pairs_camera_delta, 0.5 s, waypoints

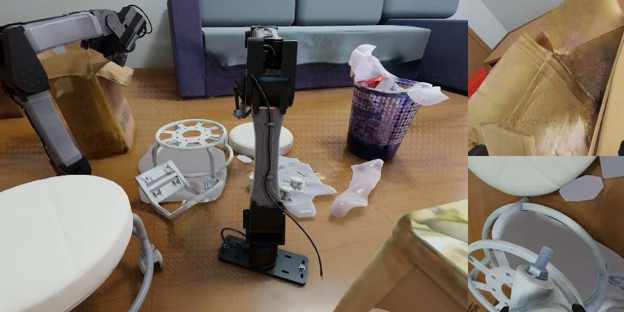R 28 -154 817, -28 65 70, 38 75 -54, 41. L -465 -364 820, -78 -16 61, 58 17 79, 91. Camera 488, 0 -86 -50

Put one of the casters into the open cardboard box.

R: position x=-51 y=-30 z=-23 rotation rx=+1.5 ry=+3.3 rz=+12.8 grip=-16 | L: position x=-2 y=+1 z=-6 rotation rx=+0.9 ry=-0.9 rz=+0.2 grip=+1
